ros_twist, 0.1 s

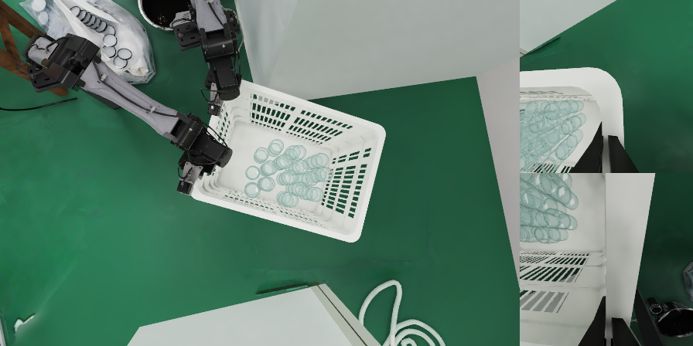R -221 -215 313, -14 2 -99, 58 81 -7, 4. L -454 -42 313, -48 25 -84, 60 79 -11, 4. Camera -518 -143 1110, 1 -11 -99, -34 -93 10

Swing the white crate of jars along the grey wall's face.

right_twist: {linear: {x: 0.042, y: 0.019, z: 0.009}, angular: {x: -0.33, y: -0.09, z: 0.41}}
right_gripper: {position: 0.000}
left_twist: {linear: {x: 0.004, y: -0.040, z: 0.008}, angular: {x: 0.04, y: -0.09, z: 0.33}}
left_gripper: {position: 0.000}
